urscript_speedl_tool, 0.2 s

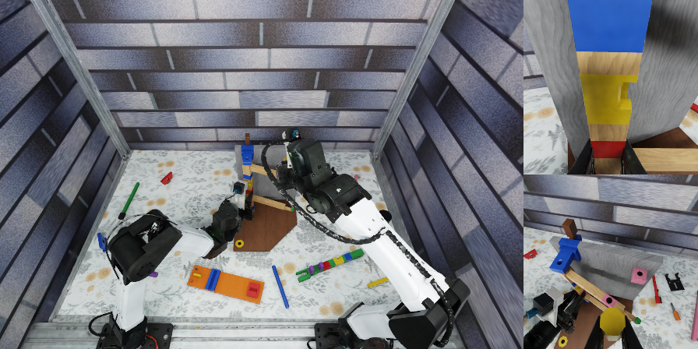R 71 531 476, -21 52 83, 97 -1 25, 18. L -49 757 544, 33 15 93, 94 0 -33, 24. Camera 875, 0 77 64, 100 0 0

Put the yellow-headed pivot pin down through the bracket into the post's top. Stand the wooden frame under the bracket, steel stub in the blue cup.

speedl(in_tool([0.132, -0.174, 0.108, -0.25, 0.21, 0.14]), a=5) # right
rq_move(255) # right
speedl(in_tool([0.000, 0.002, -0.002, 0.00, 0.01, 0.01]), a=5) # left
rq_move(255) # left
